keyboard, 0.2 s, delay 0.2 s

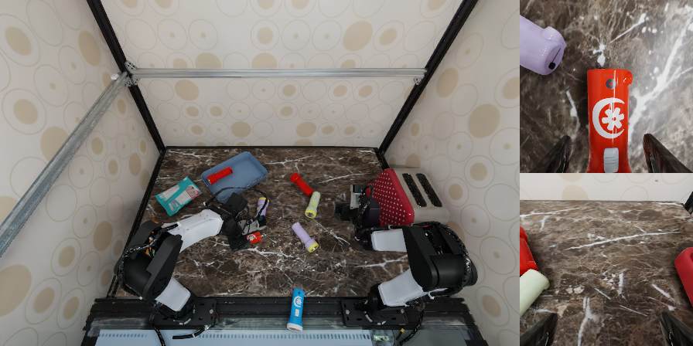R 363 810 505, 1 48 88, 100 -2 0, 93. L -55 842 360, 31 94 11, 33 0 -94, 63. Camera 879, 0 78 63, 100 -1 0

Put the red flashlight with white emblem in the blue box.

L> d1 f4 w1
